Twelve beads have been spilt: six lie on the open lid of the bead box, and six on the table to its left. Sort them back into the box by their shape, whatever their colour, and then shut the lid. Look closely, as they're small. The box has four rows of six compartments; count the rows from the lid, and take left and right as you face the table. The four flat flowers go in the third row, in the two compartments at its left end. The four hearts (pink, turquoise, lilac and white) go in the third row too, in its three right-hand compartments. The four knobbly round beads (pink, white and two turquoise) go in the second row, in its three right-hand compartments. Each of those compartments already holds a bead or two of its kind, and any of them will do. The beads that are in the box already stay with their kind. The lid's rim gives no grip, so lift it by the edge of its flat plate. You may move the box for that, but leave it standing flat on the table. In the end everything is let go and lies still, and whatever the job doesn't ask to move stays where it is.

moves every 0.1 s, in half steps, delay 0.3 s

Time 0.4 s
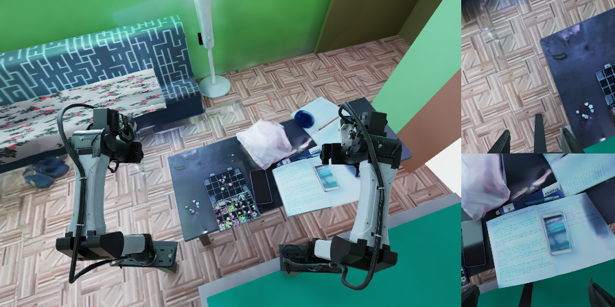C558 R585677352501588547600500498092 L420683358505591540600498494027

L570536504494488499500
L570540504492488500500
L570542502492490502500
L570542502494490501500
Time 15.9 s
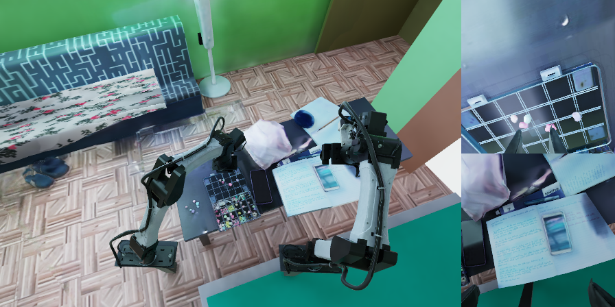C558 R585677352501588547600500498092 L492742371504600504600496499021

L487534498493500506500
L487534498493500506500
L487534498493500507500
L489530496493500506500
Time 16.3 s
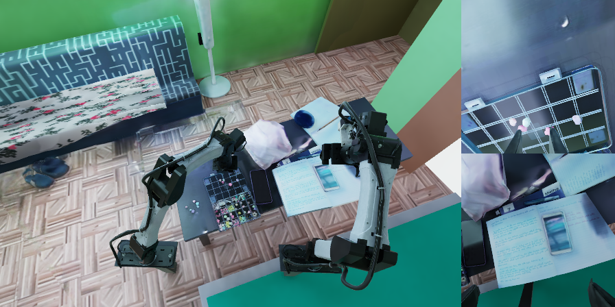C558 R585677352501588547600500498092 L492742371504600504600496499021

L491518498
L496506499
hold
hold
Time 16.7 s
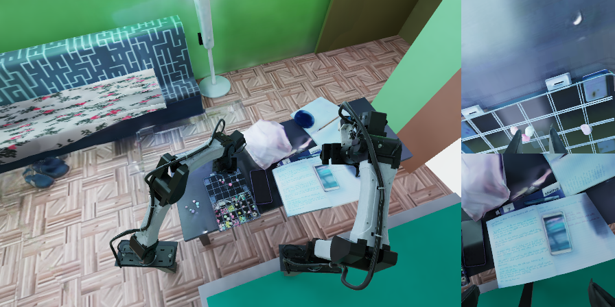C558 R585677352501588547600500498092 L491747371501600501600499500021

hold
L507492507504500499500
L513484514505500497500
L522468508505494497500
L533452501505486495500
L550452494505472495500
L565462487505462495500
